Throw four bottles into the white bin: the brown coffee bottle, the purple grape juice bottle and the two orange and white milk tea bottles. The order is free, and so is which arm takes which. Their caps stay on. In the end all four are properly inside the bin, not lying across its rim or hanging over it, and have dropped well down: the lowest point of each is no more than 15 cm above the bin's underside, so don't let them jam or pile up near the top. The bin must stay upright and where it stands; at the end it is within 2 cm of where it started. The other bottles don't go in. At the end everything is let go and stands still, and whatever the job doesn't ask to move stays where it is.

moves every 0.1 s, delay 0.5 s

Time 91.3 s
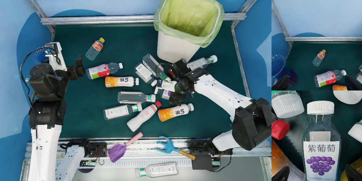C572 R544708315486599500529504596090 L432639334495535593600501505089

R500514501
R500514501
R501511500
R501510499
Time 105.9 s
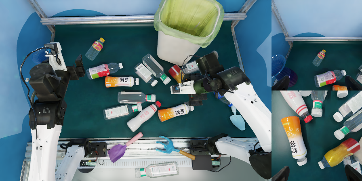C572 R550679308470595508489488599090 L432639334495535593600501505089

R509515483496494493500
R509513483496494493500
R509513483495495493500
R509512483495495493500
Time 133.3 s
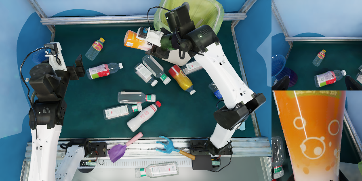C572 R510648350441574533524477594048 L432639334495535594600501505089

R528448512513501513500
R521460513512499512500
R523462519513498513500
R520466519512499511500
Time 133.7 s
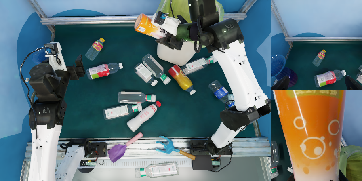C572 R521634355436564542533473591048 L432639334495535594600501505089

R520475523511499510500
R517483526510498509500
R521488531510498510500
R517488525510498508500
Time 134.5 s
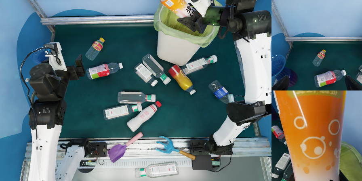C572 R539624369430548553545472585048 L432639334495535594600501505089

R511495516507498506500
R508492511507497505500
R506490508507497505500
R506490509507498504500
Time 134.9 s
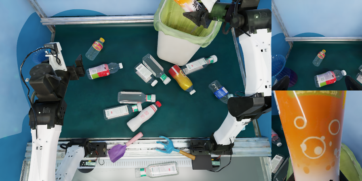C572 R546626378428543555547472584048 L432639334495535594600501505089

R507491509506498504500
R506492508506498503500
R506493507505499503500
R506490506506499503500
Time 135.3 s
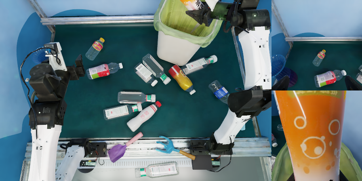C572 R550630383427540555548473583048 L432639334495535594600501505089

R506488505506499503500
R505489504506498503500
R504491503505499503500
R502490502505499502500
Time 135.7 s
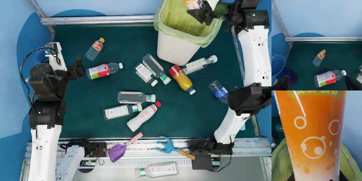C572 R551632386426538555548474583048 L432639334495535594600501505089

R501489501505499502500
R501487500505499502500
R501487500505499502500
R501487500505498502500
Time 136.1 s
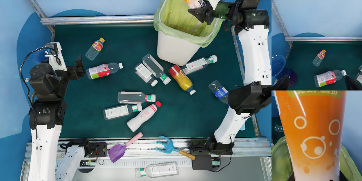C572 R553632387425537556549473583048 L432639334495535594600501505089

R501487500505498502500
R501487500505498502500
R502487500505499502500
R502486499505499501500
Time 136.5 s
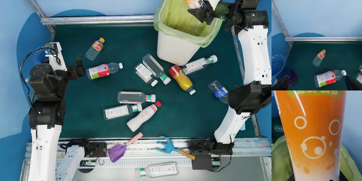C572 R553633388425536556549474583048 L432639334495535594600501505089

R502486499505499501500
R502486499506499501500
R502486499506499501500
R502486499505499501500
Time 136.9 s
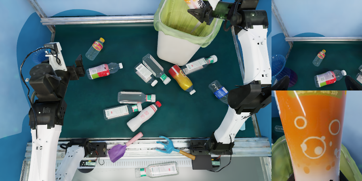C572 R553633388425536555549474583048 L432639334495535594600501505089

R502486499505499501500
R502486499505499501500
R502486499505499501500
R502486499505499501500
R502486499505499501500
R501486499505499501500
R500488499505499501500
R499491499503499501500
R499493498
R500495498
R500495498
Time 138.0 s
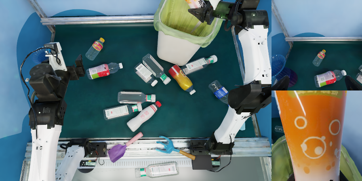C572 R553632388425535555549473583048 L432639334495535594600501505089

R500495499
R500495499501501500540
R500495499501501500540
R500496499501501500527
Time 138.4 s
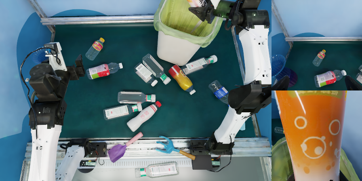C572 R553631388424533555548472583048 L432639334495535594600501505089

R500497498
R500497498
R500498498
R500498498
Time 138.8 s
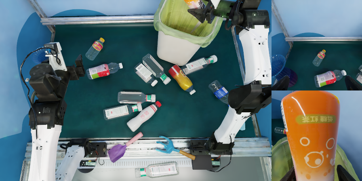C572 R553630388424533555548472583075 L432639334495535594600501505089

R500499497
R503496487497504500500
R506493478495508500500
R510489464493512501500
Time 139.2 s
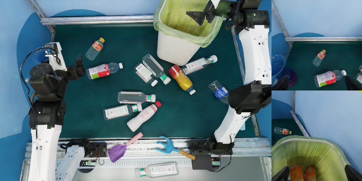C572 R553630388424532556548471583090 L432639334495535594600501505089

R513480456494516500500
R513477459496516500500
R513481463497516500500
R512492469495516500500
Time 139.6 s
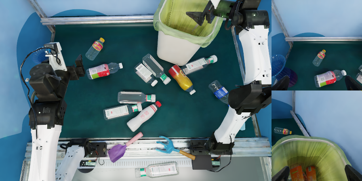C572 R553631387424533555548472583090 L432639334495535594600501505089

R512501474493515500500
R511501478494514500500
R509501483495511500500
R507502484495509500500
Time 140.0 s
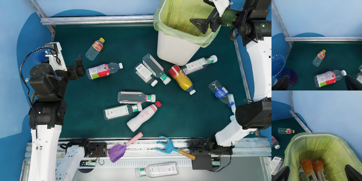C572 R556626375430536561557478579090 L432639334495535594600501505089

R507503485496508500500
R506505485495508500500
R505505485496508499500
R505502486496507499500
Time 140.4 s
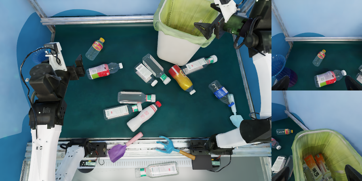C572 R559624367437538567566481573090 L432639334495535594600501505089

R504503485496507499500
R503504485496506499500
R503505487496505499500
R502505490497504499500
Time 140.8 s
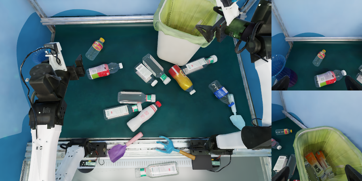C572 R561624364440539570570484569090 L432639334495535594600501505089

R501506493497503499500
R501506494497503499500
R501505494498503499500
R501505494498503499500
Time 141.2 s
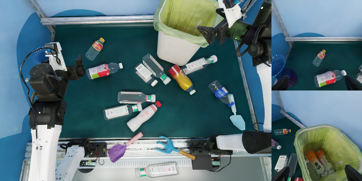C572 R562623361443540572573484567090 L432639334495535594600501505089

R501505494498503499500
R501504494498503499500
R500503494499503499500
R500502495
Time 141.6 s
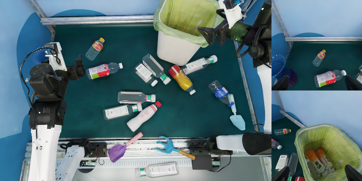C572 R562623360443540572573485566090 L432639334495535594600501505089

R500502496
R500501497
R500501497
R500500498
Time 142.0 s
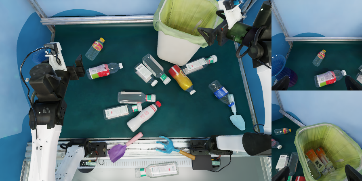C572 R562624360444541572574486566090 L432639334495535594600501505089

R500501498
R500501498
R500501498
R500500498
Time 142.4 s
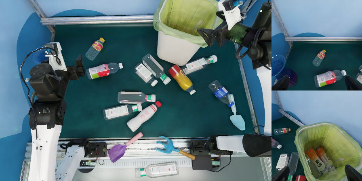C572 R562624360445541572575486565090 L432639334495535594600501505089

R500500498
R500500498
R500500498
R500500498
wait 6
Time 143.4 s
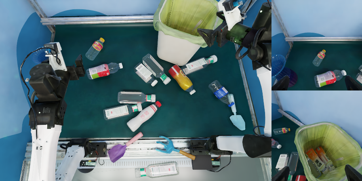C572 R562624359445542573575485565090 L432639334495535594600501505089

hold
hold
hold
hold
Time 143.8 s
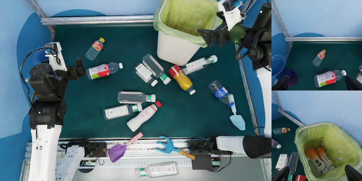C572 R562624359446542573575485564090 L432639334495535594600501505089

hold
hold
hold
hold
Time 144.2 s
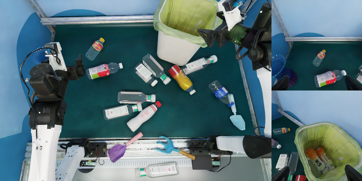C572 R562624359446542573575485564090 L432639334495535594600501505089

hold
hold
hold
hold
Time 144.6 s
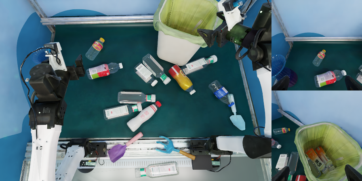C572 R562624359446542573575485564090 L432639334495535594600501505089

done
